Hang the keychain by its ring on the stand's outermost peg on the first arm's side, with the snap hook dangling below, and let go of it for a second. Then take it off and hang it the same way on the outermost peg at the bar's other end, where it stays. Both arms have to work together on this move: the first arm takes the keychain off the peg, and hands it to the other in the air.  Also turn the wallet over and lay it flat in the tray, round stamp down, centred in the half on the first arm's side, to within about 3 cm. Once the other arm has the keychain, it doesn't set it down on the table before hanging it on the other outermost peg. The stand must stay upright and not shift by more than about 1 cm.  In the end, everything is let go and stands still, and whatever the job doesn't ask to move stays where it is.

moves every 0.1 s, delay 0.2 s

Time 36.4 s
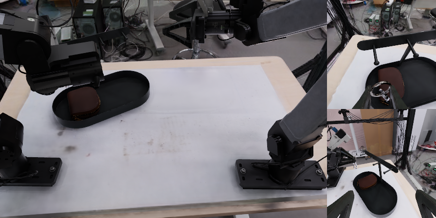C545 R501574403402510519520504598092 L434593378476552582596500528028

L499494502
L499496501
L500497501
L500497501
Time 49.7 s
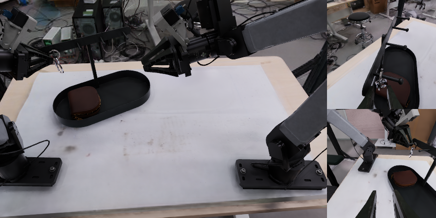C545 R487585373404521480480503598026 L425594391566542563569499428013

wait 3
L501495499502500501499
L502490497505500502499
L501491496505501502499
L500495495
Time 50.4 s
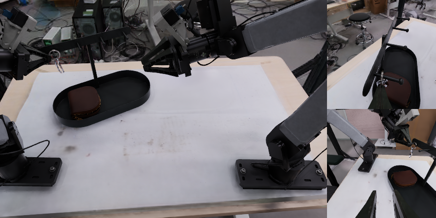C545 R487585373404521480480503598026 L425593391565541563570500428002

L500498496
L499497498
L499497499
L499497499
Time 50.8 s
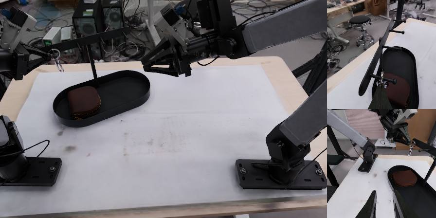C545 R487585373404521480480503598026 L425592390566540564569503427002

L499497500
L499497500
L499497500
L499497500
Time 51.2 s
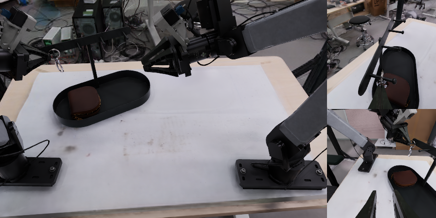C545 R487585373404521480480503598026 L425592390566540564569503427002

L499497501
L500497501
L500497501
L500498501
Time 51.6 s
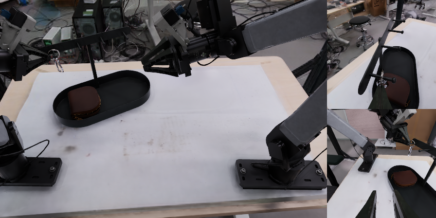C545 R487585373404521480480503598026 L425592389566540564568504427002

L499498501
L499498501
L500498501
L500497501
L500498501
L499498501
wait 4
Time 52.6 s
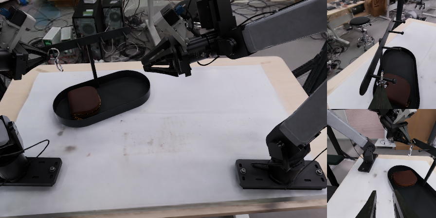C545 R487585373404521480480503598026 L425591390566540564568505427002

L502501496
L503501493499500500499
L506502487498501500499
L507502483
L509501480500503502499
L510501478501504502499
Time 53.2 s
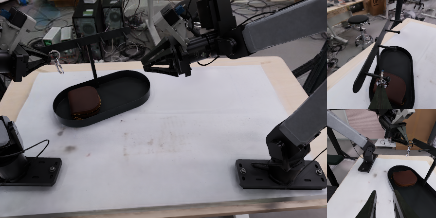C545 R487585373404521480480503598026 L427591387566541563568501427002

L518506485503510504499
L525511492504516506499
L536513495503517503499
L542518495498514500499
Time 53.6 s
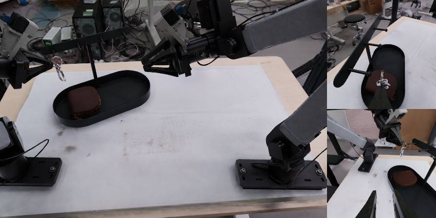C545 R487585373404521480480503598026 L431591381569541559563505423002

L538520494493508497499
L536519493488504494499
L535517493487502494499
L537514493488501493499
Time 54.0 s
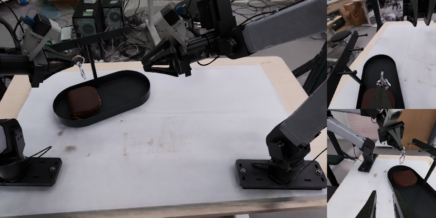C545 R487585373404521480480503598026 L445589380580536547544518412002

L524517496487498495499
L521516495487497495499
L522513494489498495499
L524511491491500494499
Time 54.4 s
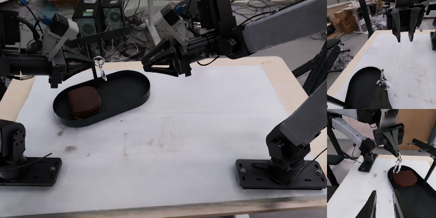C545 R487585373404521480480503598026 L458588378587530539536513408002

L519513493490498495499
L513516496490497497499
L510516497491497498499
L508516498492497499499
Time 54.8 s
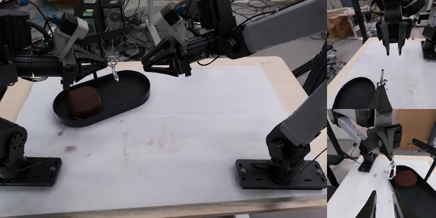C545 R487585373404521480480503598026 L466585374592523532531509405002

L506516498493497500499
L505517498493497500499
L505516499494497500499
L505516499494497500499
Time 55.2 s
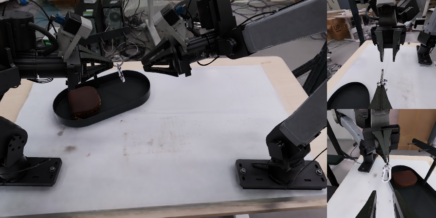C545 R487585373404521480480503598026 L470584372593520530529505405002

L505516498495498500499
L503518500494497501499
L501519501494497502499
L499519503495496503499
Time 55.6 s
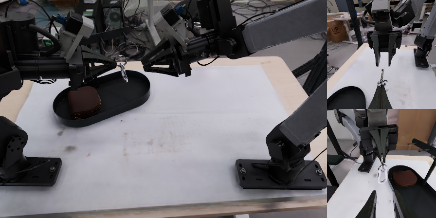C545 R487585373404521480480503598026 L472582370595517528528504404002

L499518503496497503499
L499518502496497503499
L499518502496497503499
L499514502497497502499
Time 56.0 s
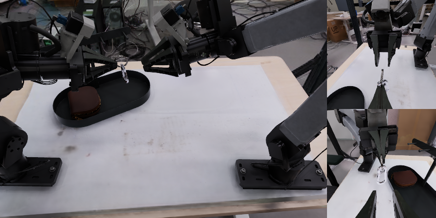C545 R487585373404521480480503598026 L472583370594517528528502404002

L499509502498498501499
L500504502
hold
hold
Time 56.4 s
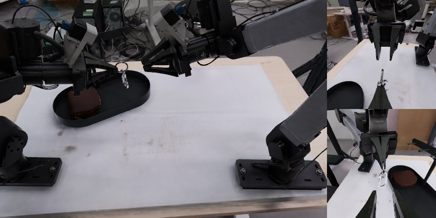C545 R487585373404521480480503598026 L472587370593520530530500405002

hold
hold
R493501499
R486501499501500501500
R487502499
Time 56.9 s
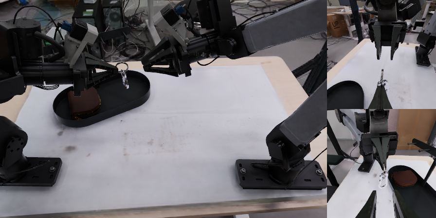C545 R487585373404521480480502598026 L472587371593520530531500405002

R487503500
R488502501498502498500
R487502502498502498500
R488502502498502499500
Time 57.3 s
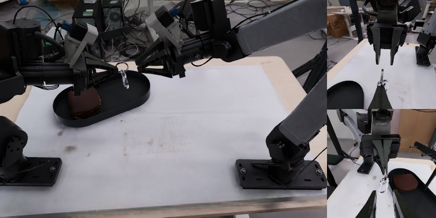C545 R483585372404519478478499597026 L472587371593520530531500405002

R489502502498502499500
R489503501498503498500
R489503501498503498500
R491502501498503499500
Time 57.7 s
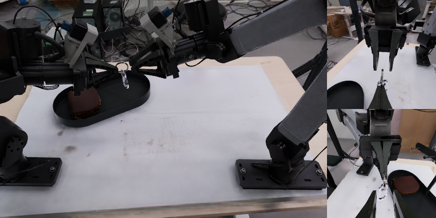C545 R480586371405519478477499597026 L472587371593520530531500405002

R494502503498503499500
R497502503498503498500
R498502502498502498500
R498501502498502499500
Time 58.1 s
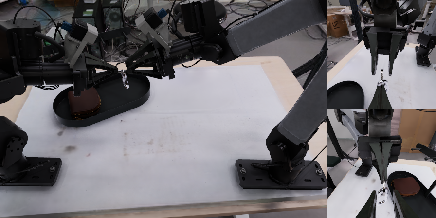C545 R478586371404519478477499597026 L472587371593520530531500405002

R498501501
R499502501
hold
hold
